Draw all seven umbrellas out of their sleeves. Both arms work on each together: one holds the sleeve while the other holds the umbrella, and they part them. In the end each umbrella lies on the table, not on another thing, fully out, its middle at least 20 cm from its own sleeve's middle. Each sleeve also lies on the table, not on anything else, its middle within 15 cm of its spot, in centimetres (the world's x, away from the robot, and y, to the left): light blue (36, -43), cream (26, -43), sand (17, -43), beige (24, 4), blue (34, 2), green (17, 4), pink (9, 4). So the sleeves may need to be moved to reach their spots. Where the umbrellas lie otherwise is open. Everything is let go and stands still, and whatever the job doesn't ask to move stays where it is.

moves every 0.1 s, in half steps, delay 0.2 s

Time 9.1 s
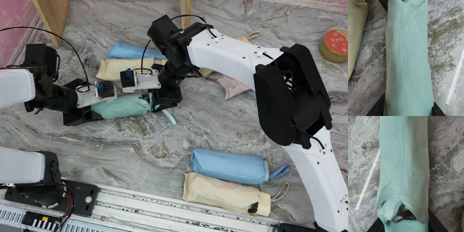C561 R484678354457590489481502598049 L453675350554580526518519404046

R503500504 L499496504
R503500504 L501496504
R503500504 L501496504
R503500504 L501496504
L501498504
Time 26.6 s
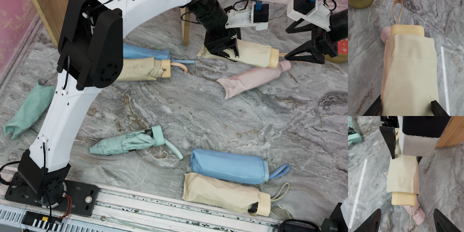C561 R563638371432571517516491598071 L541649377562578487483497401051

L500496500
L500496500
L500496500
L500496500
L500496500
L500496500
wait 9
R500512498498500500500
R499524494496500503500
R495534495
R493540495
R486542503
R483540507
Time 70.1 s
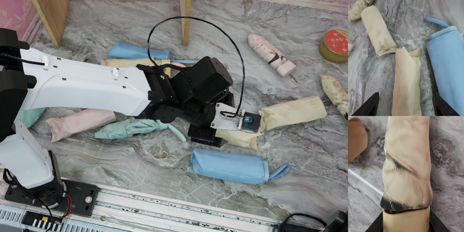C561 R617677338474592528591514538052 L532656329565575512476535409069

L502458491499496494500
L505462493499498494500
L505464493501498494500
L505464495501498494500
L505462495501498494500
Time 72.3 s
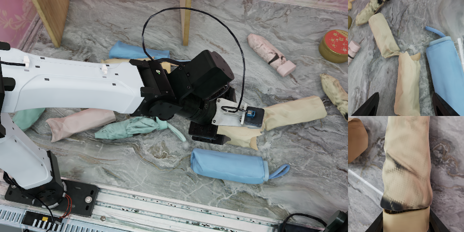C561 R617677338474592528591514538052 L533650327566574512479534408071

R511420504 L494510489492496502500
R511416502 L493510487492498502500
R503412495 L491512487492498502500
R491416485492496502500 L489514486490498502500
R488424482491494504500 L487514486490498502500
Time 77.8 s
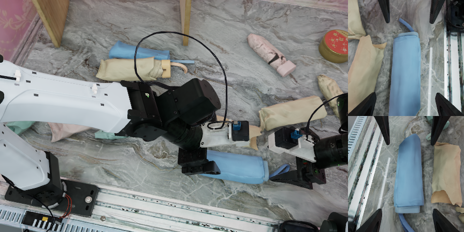C561 R551660306430571504507501600068 L525658312563577495493500400077

R502522502 L500524500
R503544504 L502546498
R501558504 L502560500
R502556510506502499500 L506562501
R502544520510502498500 L511554504
R502526522512502498500 L513532506
R502522520512502498500 L513526506
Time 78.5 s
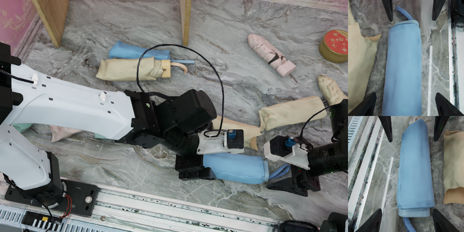C561 R551669304429571501507506600068 L524666311562578494492499400077

R501520516510500498500 L509526504
R502522512508500498500 L505532503
R500522510506500499500 L502536502
R500520510506500499500 L503532504
R500520510506500499500 L505530503
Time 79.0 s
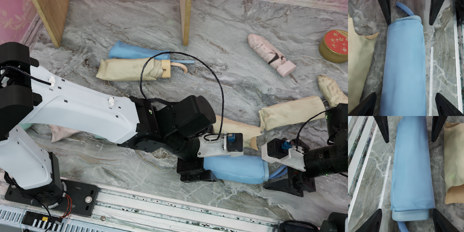C561 R551673305430571503508504600068 L525670311564577495492500400077

R500518510506500499500 L503530504
R502512510506498499500 L503526504
R502508508506498499500 L500520502
R502504508506498499500 L500516502
R502502508508500500500 L500516502
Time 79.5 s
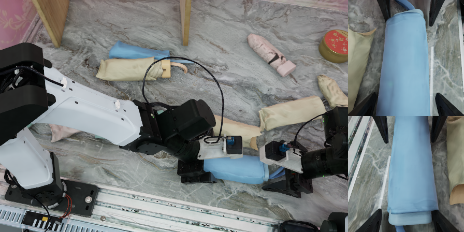C561 R551676305430571503509504600068 L525673311564576495492500400077

R502502508506500501500 L498516502
R501502506506498499500 L498518502
R500500508 L498516502
R501500506 L498510502
R501500504504500499460 L500502502500500500460
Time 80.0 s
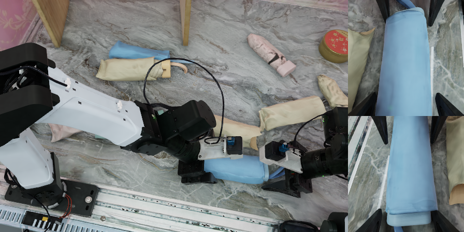C561 R551677306430571504508503600068 L525674311564577495492500400077

R500500502502500500460 L500500502500500500460
R500500500500500500460 L500500502500500500460
R500500500498502500460 L500500502500500500460
R500500500498502500460 L498500502500500500460
L500500502500500500460
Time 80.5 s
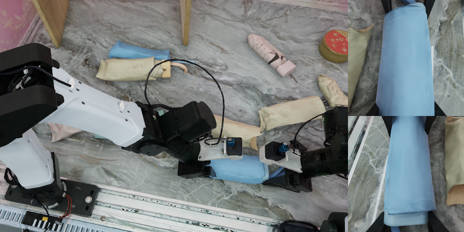C561 R551677307430571505508500600051 L525675311563577495492500400047

hold
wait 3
R500454498 L500454500
R500410498 L498410500
R502376500 L494376503
R502364500 L489362506502502502490
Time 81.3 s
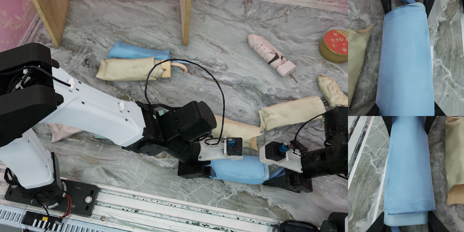C561 R551675306430572505508501600051 L526673311563577494492499400047

R514396497494506503490 L478394514498508502490
R524426497494512503490 L470422522498514502490
R542460498494518503490 L453458540496520503490
R557480499496522501490 L439478555497524505490
R564486504500524500490 L432486566497526505490
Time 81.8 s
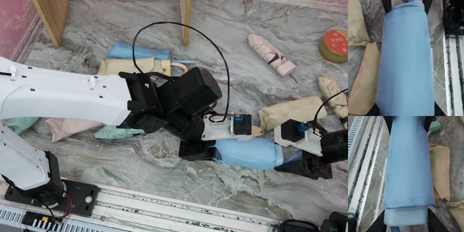C561 R553656308430571508512500599051 L526654315565576492487501401047

R547490501500514498490 L446488549499518504490
R542492498499510496490 L452490544497516507490
R544492495500508492490 L454492544498516509490
R544482493501510496490 L459482551499522504490
R537474491502510498490 L465472552500526500490
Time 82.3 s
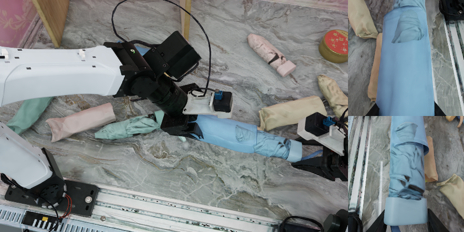C561 R563654310431570519528502596051 L517653326562577484476499403047

R528472486502506500490 L470470543499526496490
R522470486500506502490 L474470534497528496490
R510472490 L478482512496524499490
R501474494503498506490 L486488501494518499490
R480486492503492506490 L497498496494508499490
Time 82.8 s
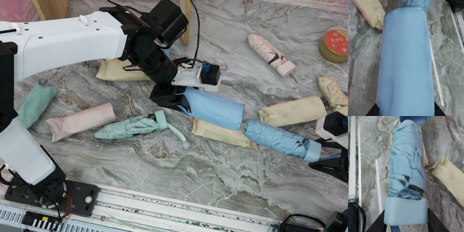C561 R572653309436573525539502592051 L512650340560578480468501405047

R466494490503490506490 L509502506493500497490
R444510484505486505490 L528514527493490497490
R425524480505482505490 L544522546495480497490
R417530482503482506490 L555526561497472494490
R444514497505492507490 L542512547499478494490
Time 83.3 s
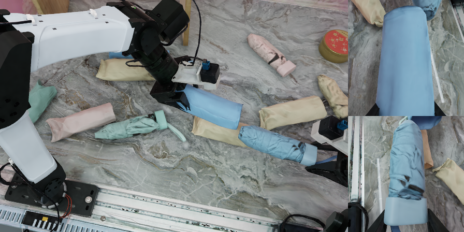C561 R568655307436573521533502594051 L513653342558578478466498406046

R448514504505494507490 L543512551501476496490
R440516506508494509490 L548512558503474495490
R420526497508486509490 L558524568503470495490
R444512503508492509490 L543516551502476498490
R452506514508498509490 L539514545502478498490
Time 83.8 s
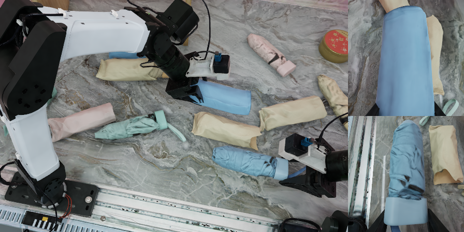C561 R555663301434574512521503598051 L520660352562578486481497402046

R452506517510498508490 L541508543503480495490
R443518509510492508490 L543520543503482495490
R446524506509492506490 L538532535502484498490
R461532520511498506490 L527542521502488498490
R471536528514500508490 L521542514502494498490
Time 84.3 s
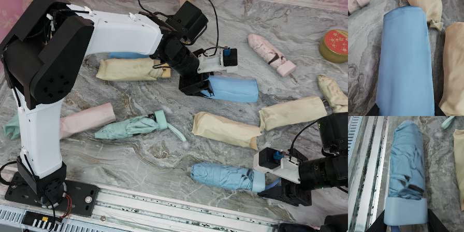C561 R545669297433574505513506599051 L526667361563578495494498400046

R482532532514502508490 L516530509
R484526534516500509490 L509528502
R488512531518498507490 L504518497
R494508524515498501490 L501510494
R500500500500500500490 L500500500
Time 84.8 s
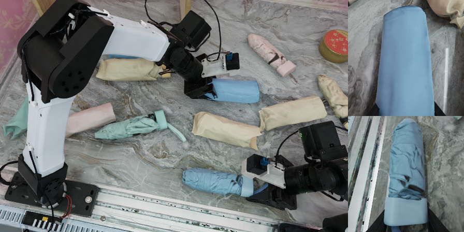C561 R541677297431572503513508599051 L529674364564577498498499400046

L500500500500500500490
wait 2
R502500500 L500504500
L500508500
L500508500
L500508498
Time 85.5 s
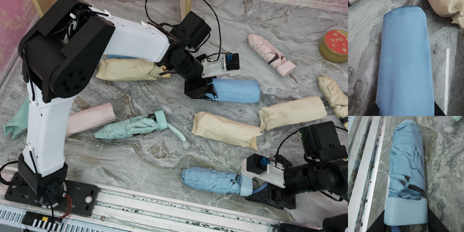C561 R541677298430572504513507599051 L529675364564577498498499400046

L498506498
L498504498
R502484500502500500522 L497488496498500502524
R500468502502498500522 L497472496498500502524
R499430504502498502520 L497432496498500502521
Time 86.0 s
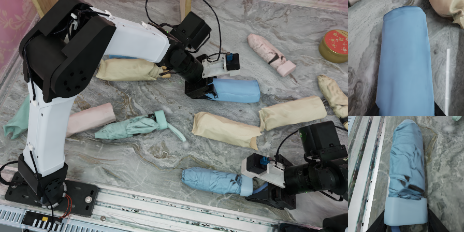C561 R541677297431572503513508599051 L530675364564576498498500400047

R496398511505498503500 L500392498
R494378513505498503500 L498360500
R497380505 L492346500506500497500
R494400509494500499500 L471380496506500501500
R489418518491502498500 L450422494505498507500
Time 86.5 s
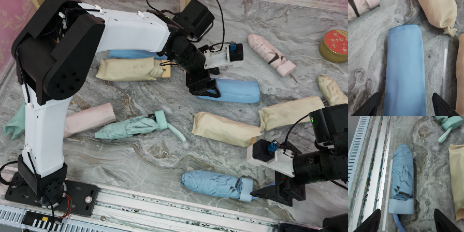C561 R541660299431572505514507599072 L530664365564577498498499400069

R483434536491506498500 L431464493507500513500
R477444549489508496500 L421486501509498515500
R473446558491508498482 L413494505511498514500
R472442565493510497482 L415494504513498512500
R472440567498510498490 L420490506516500509500
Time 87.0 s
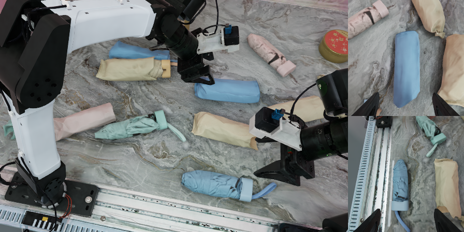C561 R539645305433574502517513598068 L522654365561579502499502400069

R470440565498510498500 L422488507518500509500
R470442565496510499500 L424488507518502509500
R470444565496510499500 L427488510518502509500
R472450563496508499500 L425488511518502509500
R473456560496508499500 L424490509518502511500
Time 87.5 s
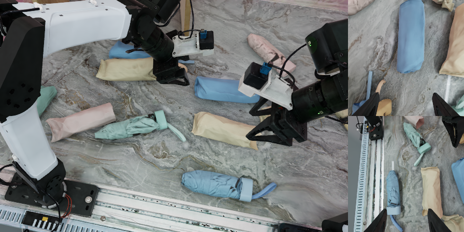C561 R534634318436577502524518595054 L508656367555583508501509400069

R474474554496506499500 L424490507518502511500
R475488550496506499500 L426490506518502511500
R474502546498506500500 L424492507518502511500
R474508546500506500500 L424492509518502511500
R473508550502504502500 L426492508518502511500
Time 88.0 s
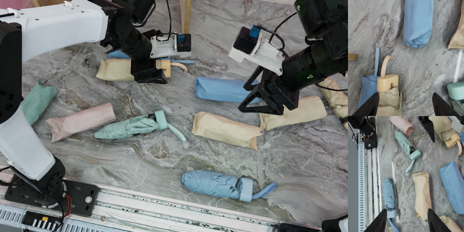C561 R531628328438579501530522593054 L494657369550585515502517401069

R470506557504504501500 L428492508518502511500
R469504561507504503500 L428492508518502509500
R469506561507504503500 L429492510518502509500
R475500548509502504500 L451490508516502507500
R474500546509502504500 L456490507516504507500
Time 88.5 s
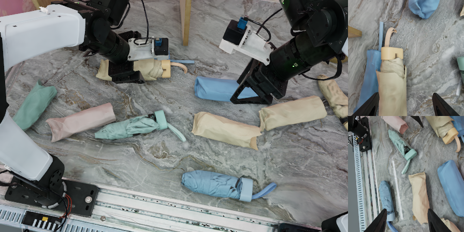C561 R529631334441581499535527590054 L479658371544587523503524403069

R474498544509502504500 L460490504514504508500
R472500546509502504500 L454490505513502506500
R475500540511500504500 L466488503511502504500
R478500535511500504500 L472488501511502504500
R478496535511500506500 L476488501511504504500
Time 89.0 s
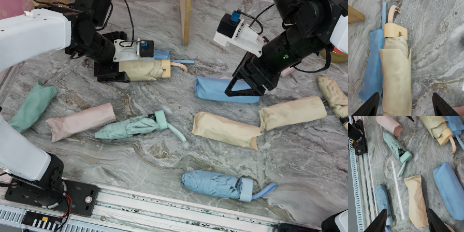C561 R527633339442582499538529588054 L471659372540587528502529404069

R477496537511500506500 L474488501509502504500
R477498537509498506500 L474488501509502502500
R476498535509498506500 L476488501509502502500
R476498535509498504500 L477490498509502502500
R478496531509498504500 L479488498509502502500
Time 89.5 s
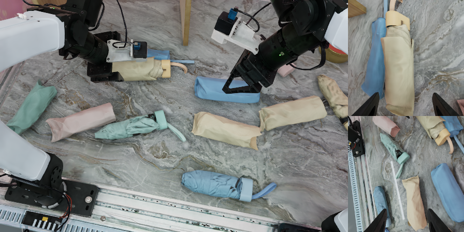C561 R526634341443582499540529587054 L467660373539587530501532405069

R479496529511498506500 L485488499507502503500
R482496522509498506500 L489486498506502501500
R481496520509498506500 L493486497
R481496520509498506500 L493486497
R481496520509498506500 L493486497
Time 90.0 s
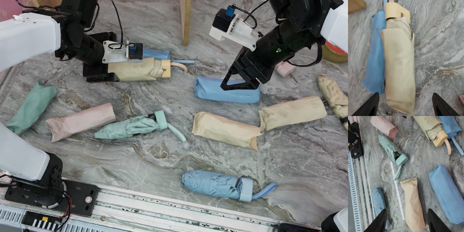C561 R526634343443582499540529587054 L465660373538587531501534406069

R483498518509498504500 L495486497
R489498514507498505500 L495490497
R492498510 L497496494
R497498505 L499502494
L501502496
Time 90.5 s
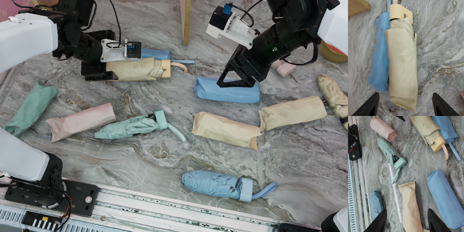C561 R524634345442581502539526588054 L464658374538586534500536407069

hold
hold
hold
hold
hold
hold
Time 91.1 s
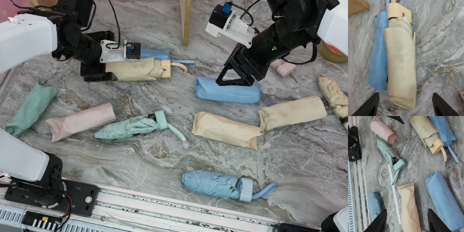C561 R523634346441581503539526589054 L464658373538586533500536407069

hold
L489498504
L475498507
L475498507
L483498505
L497504507
L502508508
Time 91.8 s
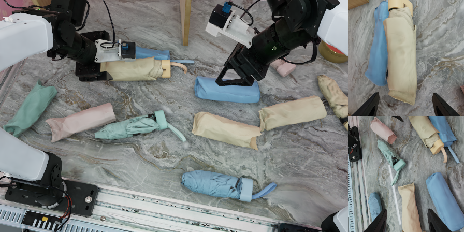C561 R523634346441580502539526589054 L460659373537587533501535407069

L501526516
L500542522
L500560529
L498568529
L501566535
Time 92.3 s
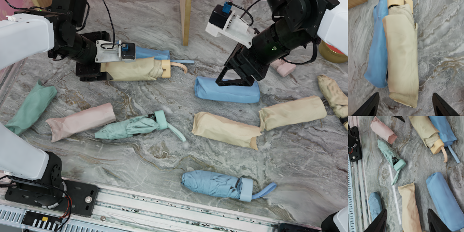C561 R523634346441580502539526589054 L460662375537587533500535406069

L501564536
L502542530
L500524522
L501508514
L500506510
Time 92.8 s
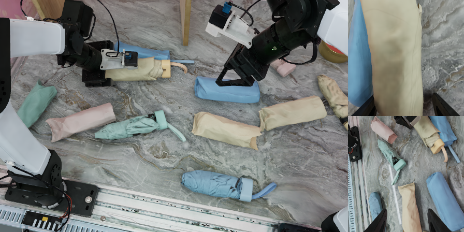C561 R523634346441580502539526588054 L460673379537587532500534406069

L499508506
L499510504
L500510502
L500508500
L500504502498500500460
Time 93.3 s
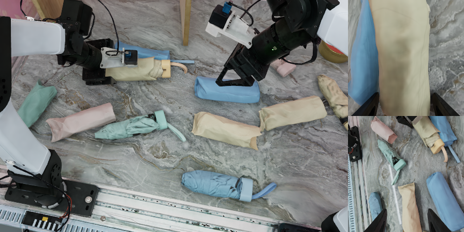C561 R523634346441580502539526588054 L460673380538586534500536407069

L500500508500500500460
L500500508500500500460
L501500504498500500460
R498504511 L499468504498498500460
R496508521498496502500 L499438504498498500460
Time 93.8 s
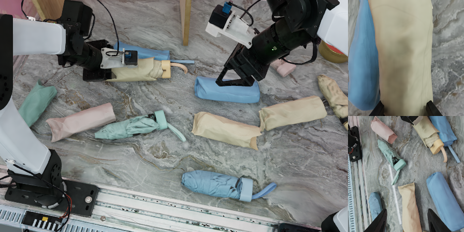C561 R523634346441580502539526588054 L460674381538586534500536407041

R495508527 L501422504
R492506534501494504500 L502396510
R491498538504494507500 L502380512508500500490
R490494534505494507500 L504388509508500500490
R489496539504494507500 L513400504506502499490
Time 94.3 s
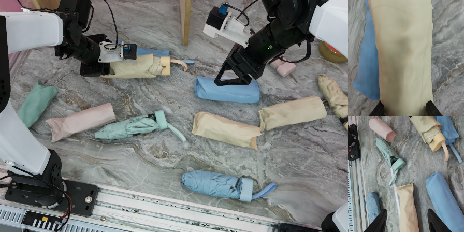C561 R523637348441581499537528588054 L460667380538588530500532405041

R490500543504492507500 L522414496504506499490
R489502549502492510500 L539436492504512499490
R491506549502492510500 L556448493506518499490
R490506545502490510500 L568462495508522498490
R488504545502490510500 L569468499508522498490
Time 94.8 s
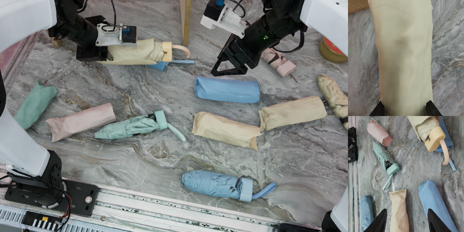C561 R521639356438579497533529590054 L462655381538588529497532405040

R490498531502492508500 L548472507508514498490
R491498528501494506500 L547478509507512496490
R492498524501494506500 L545478510507512496490
R493498528501494506500 L549476511507514496490
R496500521499496506500 L542472514509510496490
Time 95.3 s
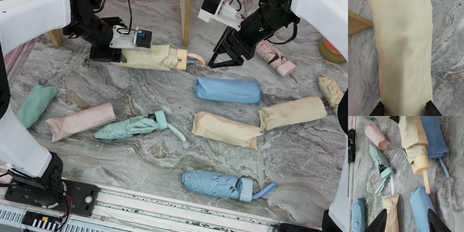C561 R520642363436576495528530591054 L471655378541588524487532406040

R497500517499496504500 L536470515509508496490
R497498515499496504500 L533472514509508496490
R495496517501496504500 L535472513509508496490
R495498515499496506500 L537474513509510496490
R497500515 L537474513509508494490
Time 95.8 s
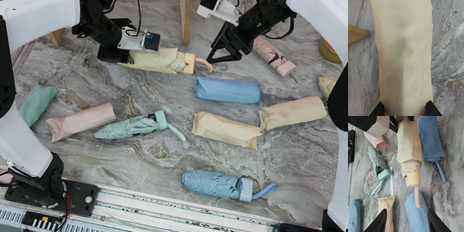C561 R519643367435575493525530592054 L476655378542588521481532407040

R497500515 L536472515509508494490
R496500513 L533470514509508494490
R496496509 L529468515509506494490
R497496507 L525468513509504494490
R497494507 L521470514509504494490
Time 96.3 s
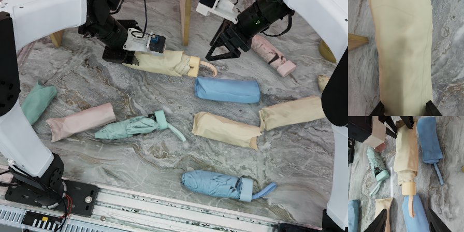C561 R519644369434575492524531592054 L479656378542588520478531408040

R497496505 L521470512509504494490
R497496507 L521470512509504494490
R499498504 L521470512509502494490
L516474511507502495490
L512480508505500495490
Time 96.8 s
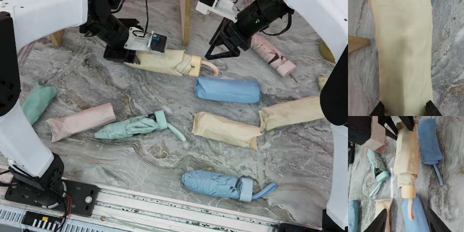C561 R518643370433574492523531592054 L480655378543588520477532408040

L505488505
L504492501
L504494499
L502494500
L502494500
L502496500
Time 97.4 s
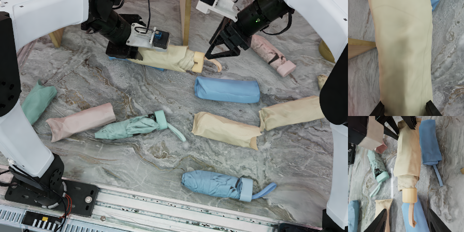C561 R518643370433574492523531592054 L482653380544587522476535409040

L500496500
L500496500
hold
hold
hold
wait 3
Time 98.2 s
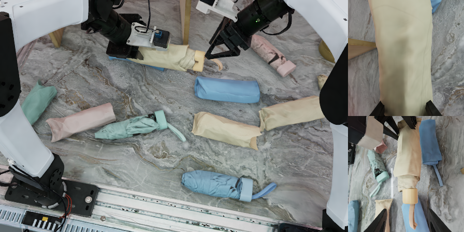C561 R518643370433574492523531592054 L482653380545587522477535409040

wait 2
R499506504494498501500
R496512511488496502500
R493520505488496502500
R492526491490498500500
R488532478492498500500
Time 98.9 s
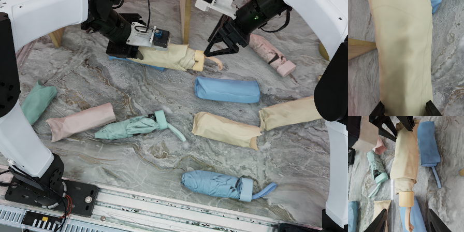C561 R518644372432573491522532592054 L482653380545586522477535409040

R482532479
R481526485
R475514489
R476504490
R478496492
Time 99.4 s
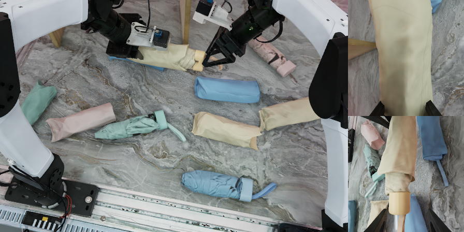C561 R517653370433573485522538590054 L482653380545586522477535409040

R480490492505502503500
R480488492505502503500
R482488489
R482484489507500503500
R484478491507500503500
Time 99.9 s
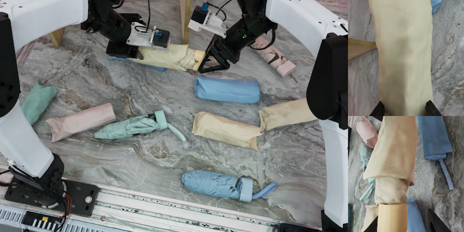C561 R515658370433573485522539590054 L482653380545586522477535409040

R486472492507500503500
R488468492507500503500
R490468492
R492468491
R490468490
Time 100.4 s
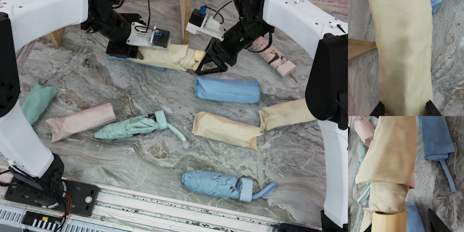C561 R514660370433573485522538590054 L482653380545586522477535409040

R492472491
R495482495
R499496496500502500460
R502506500498502498460
R502506500498500498465
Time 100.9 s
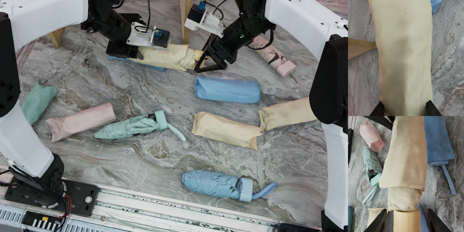C561 R513655368432573487522536591044 L482652380545586522477535409040

R502504502498500498475
R502504502500500498475
R501504504500500500475
R500504502
R500504502
R500502502
hold
R500504502
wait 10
R522498496500502498490 L502498500500502500490
R543494490500504498490 L502494502500504500490
R562490482 L505490503
R579486476500506498490 L505488505500506500490
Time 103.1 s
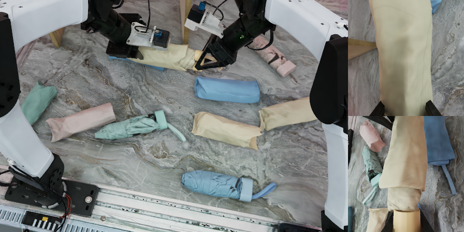C561 R513655368432572487522536591025 L482652380545586522477536409040

R591482474501506496490 L506484509500506500490
R595482475503506493490 L500486512498506502490
R597486473502506491490 L494492511496504503490
R602490468498508488490 L486500513495502507490
R607494463495508487490 L478508514494500511490
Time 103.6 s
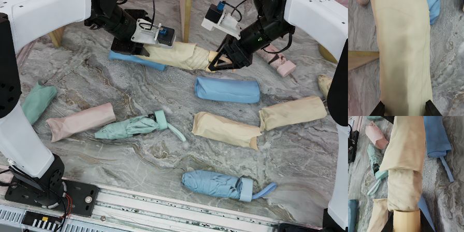C561 R521652366428569489522537590025 L487648379550584521473539412040

R612494460495508487490 L471510520494498513490
R617494455493508485490 L463514521495496515490
R623496449493508485490 L454516523496496519490
R628496446491510483490 L444522527498494523490
R633498441488510482490 L437526531499492527490
